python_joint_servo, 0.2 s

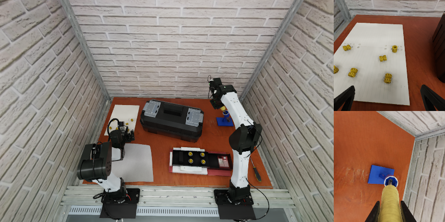R joints 11 124 130 -74 30 -14, 496 -294 216, 40 -43 -81, 21 -82 53, 27. L joints 8 92 20 45 5 1, 376 344 63, 89 4 -46, 6 -100 2, 93. Camera -118 60 895, 63 0 -78, 1 -100 1
right.servo_j([0.193, 2.167, 2.264, -1.289, 0.518, -0.239])
right.gripper.move(0.027)
left.servo_j([0.144, 1.607, 0.349, 0.788, 0.086, 0.020])
left.gripper.move(0.093)

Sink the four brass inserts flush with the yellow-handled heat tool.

right.servo_j([0.234, 1.987, 2.203, -1.331, 0.459, -0.237])
right.gripper.move(0.000)
